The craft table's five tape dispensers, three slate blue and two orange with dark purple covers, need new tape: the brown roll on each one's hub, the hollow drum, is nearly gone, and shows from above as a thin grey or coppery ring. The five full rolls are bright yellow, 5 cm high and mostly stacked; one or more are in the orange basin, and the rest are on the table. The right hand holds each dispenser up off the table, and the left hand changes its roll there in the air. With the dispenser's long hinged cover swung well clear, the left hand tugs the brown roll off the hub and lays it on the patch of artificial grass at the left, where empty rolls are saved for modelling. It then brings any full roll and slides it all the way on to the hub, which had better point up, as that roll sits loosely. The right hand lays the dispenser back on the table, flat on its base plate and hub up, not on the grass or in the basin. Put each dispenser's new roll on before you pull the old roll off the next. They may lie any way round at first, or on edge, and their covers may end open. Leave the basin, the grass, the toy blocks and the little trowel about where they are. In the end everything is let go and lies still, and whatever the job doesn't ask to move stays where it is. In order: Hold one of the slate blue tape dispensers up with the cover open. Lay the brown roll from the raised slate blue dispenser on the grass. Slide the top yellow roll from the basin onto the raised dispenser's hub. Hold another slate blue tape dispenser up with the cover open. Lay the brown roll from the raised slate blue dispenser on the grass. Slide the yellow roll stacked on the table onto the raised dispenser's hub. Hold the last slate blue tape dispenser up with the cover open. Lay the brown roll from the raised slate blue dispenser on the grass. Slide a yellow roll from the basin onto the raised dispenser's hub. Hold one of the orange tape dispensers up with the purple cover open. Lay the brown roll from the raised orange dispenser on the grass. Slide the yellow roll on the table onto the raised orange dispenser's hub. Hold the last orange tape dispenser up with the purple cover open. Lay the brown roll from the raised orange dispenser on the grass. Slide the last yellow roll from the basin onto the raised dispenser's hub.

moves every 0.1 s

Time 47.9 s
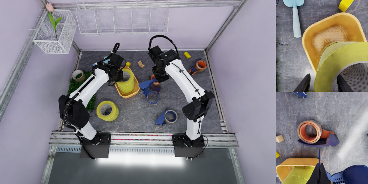C568 R526674346501599515537514408003 L459684352495594535600502509046

L500496500
L500496500
hold
hold
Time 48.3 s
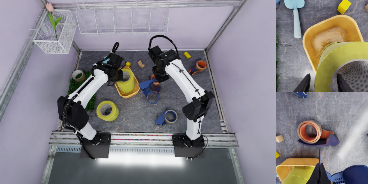C568 R526674346501599515537514408003 L459683352496593537600501509046

hold
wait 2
L500501500500500500460
L500501500500500500460
L499501499499500500471
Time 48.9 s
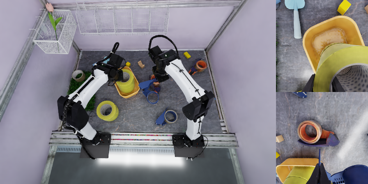C568 R526674346501599515537514408003 L459683352496593537600501509028

L499501498499500500473
L499501499499500500473
L499501499499500500473
L499479497
L500457496
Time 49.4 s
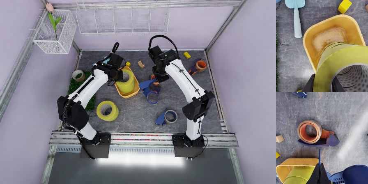C568 R526674346501599515537514408003 L459682351495594535600502509028

L499443481501501499490
L501437472505501497490
L503450460506501497490
L506456456506500497490
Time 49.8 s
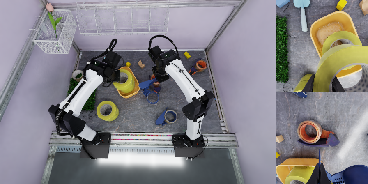C568 R526674346501599515537514408003 L458667341496593535600502507028

L507465459507499497490
L509474463506498497490
L510478465506497497490
L512478466507497497490
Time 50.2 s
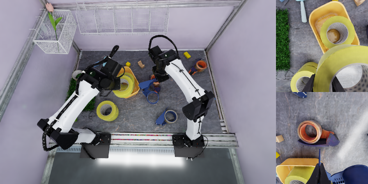C568 R526674346501599515537514408003 L461661327497593537600501504028

L515478466508496496490
L516479466508496496490
L517481467508495495490
L519485469508494496490
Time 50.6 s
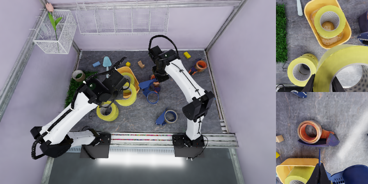C568 R526674346501599515537514408003 L467657313500592540600500501028

L520488470509493496490
L522490472509493496490
L523493474509493495490
L525494476509492494490
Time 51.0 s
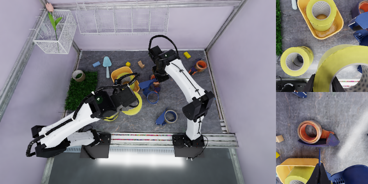C568 R526674346501599515537514408003 L475657300501590543600499500028

L526495477509492494490
L529498480509492495490
L532502483509492496490
L533504487509492496490
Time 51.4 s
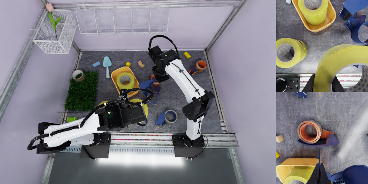C568 R526674346501599515537514408003 L483659289502589546600498500028

L526500495508492495490
L524497500508492494490
L523496503509493494490
L525496503509495494490
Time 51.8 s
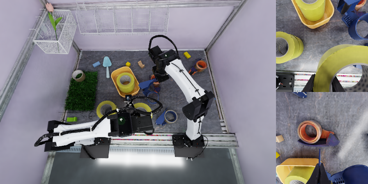C568 R526674346501599515537514408003 L488663285499588547600499503028

L525495502508497493490
L523493504508497493490
L520491506508496493490
L519492507508497494490
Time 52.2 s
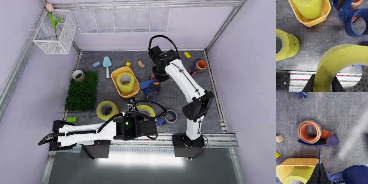C568 R526674346501599515537514408003 L491665283500588548600498504028

L519491506508497494490
L519491506508497494490
L519491506507498495490
L517490507507498495490
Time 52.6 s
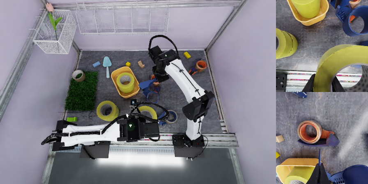C568 R526674346501599515537514408003 L494666282500587549600497504028

L514488508507498495490
L512488508507498495490
L511488509507498495490
L511488509507498495490
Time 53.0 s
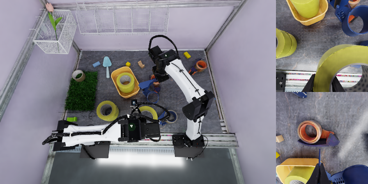C568 R526674346501599515537514408003 L494666282501587549600497504028

L511488509507498495490
L510489508506498496490
L506493506504499497490
L502497503
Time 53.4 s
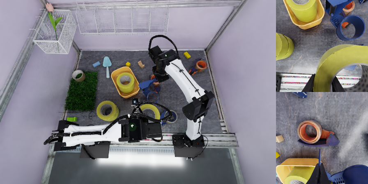C568 R526674346501599515537514408003 L497663284503584553600492505028

hold
hold
hold
hold
L505501514504499502490
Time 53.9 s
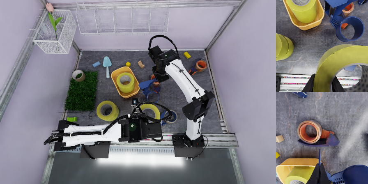C568 R526674346501599515537514408003 L497663284504584554600492506028

L510502528508498503490
L513502534510498504490
L516501541512498504490
L518497544514499503490
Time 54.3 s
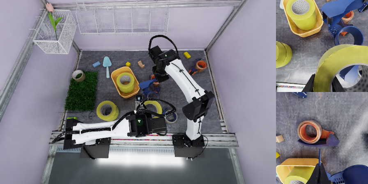C568 R526674346501599515537514408003 L501665293499579561600496507028

L516495540513500502490
L517499540514500503490
L516502540513500503490
L513501531511500502490
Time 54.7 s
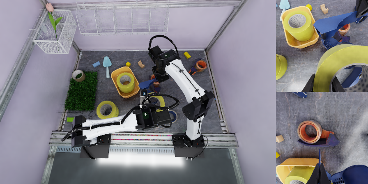C568 R526674346501599515537514408003 L506667303496572569600498508028

L509505524507500501490
L505509517505500500490
L503509512503500500490
L500509509
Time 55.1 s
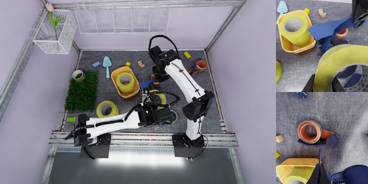C568 R526674346501599515537514408003 L508668307497569572600497508028

L498506510
L497504512
L495504514
L494505515
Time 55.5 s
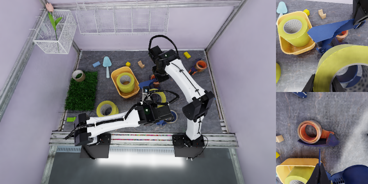C568 R526674346501599515537514408003 L508669309497569572600497508028

L495506513498501501490
L496507512494501499490
L497508510490502497490
L499510507486503495490
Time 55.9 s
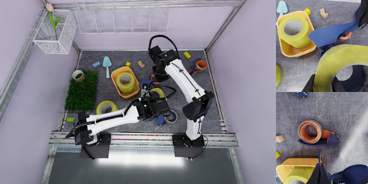C568 R526674346501599516537514408003 L506670313496572570600498508028

L500509504484504494490
L501506503484504493490
L502505503485504493490
L503503503486504493490
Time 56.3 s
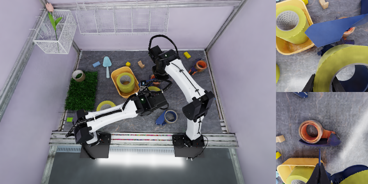C568 R526674346500599516536515408003 L506674315499580559600496508028

L503502502487504493490
L504499500491503494490
L504498499494503496490
L504496499496503496490
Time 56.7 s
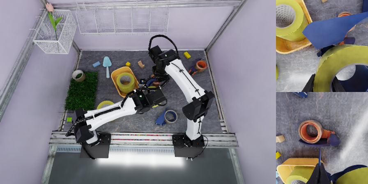C568 R526674346500599516537514408003 L506675315501584554600494507028

L504496499496502497490
L503496499497502497490
L503496500497502497490
L502497500497501497490
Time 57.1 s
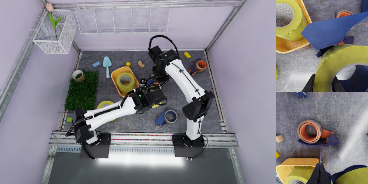C568 R526674346501599515537514408003 L506675315502585552600494506028

L502497500498501497490
L502496500
L502497499
L501497499
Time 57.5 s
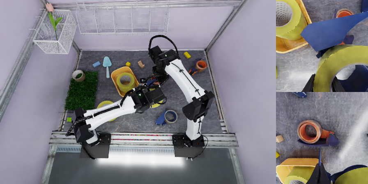C568 R526674346501599515537513408003 L506675315503586551600493506028

L501496500
L501496500
L501496500
L501497500
L501497500
L501498500
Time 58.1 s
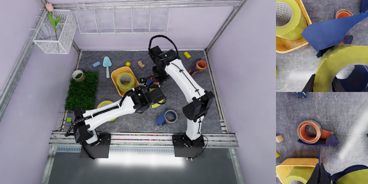C568 R526674346501599515537513408003 L506674315504586551600492506028

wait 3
L501504501
L502507502
L501507501
L500507500
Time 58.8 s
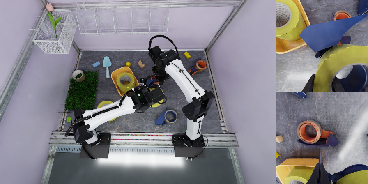C568 R526674346501599515537513408003 L507674315506586551599490506028

L498508500500500502515
L498508500499500502515
L498508500499500502513
L494512498498500505500
